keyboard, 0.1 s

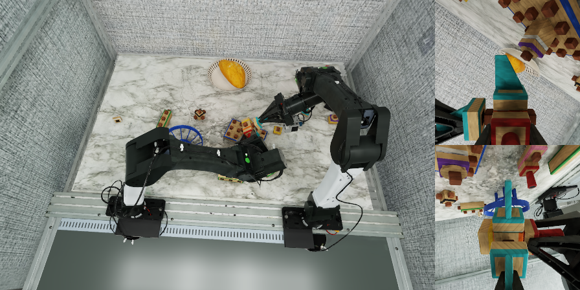R 157 681 451, -84 53 -15, 6 -18 -98, 5. L 112 712 408, 8 39 92, -83 53 -16, 31. Camera 865, 0 89 46, 100 0 0

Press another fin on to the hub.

R> a1 f1 x5 L> x31
